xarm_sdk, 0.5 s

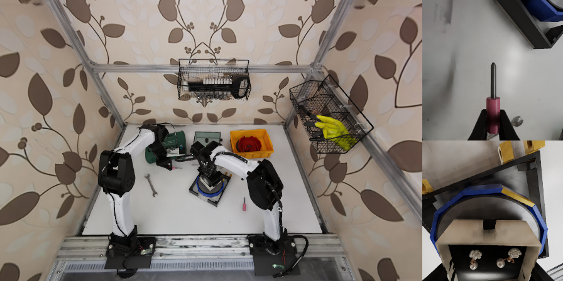R 275 -36 88, 0 0 -100, -76 -65 0, 73. L 345 172 94, -21 -29 -94, -94 -20 27, 14. Camera -121 -35 885, 63 -1 -78, -1 -100 0
right.set_servo_cartesian([275.2, -36.2, 88.3, -180.0, -0.1, -49.3])
right.set_gripper_position(658)
left.set_servo_cartesian([345.1, 172.0, 93.8, 164.0, -13.3, -74.3])
left.set_gripper_position(126)

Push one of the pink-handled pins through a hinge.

right.set_servo_cartesian([275.2, -36.2, 88.1, -180.0, -0.1, -49.2])
right.set_gripper_position(636)
left.set_servo_cartesian([374.5, 171.4, 108.2, 178.4, -27.6, -101.3])
left.set_gripper_position(106)
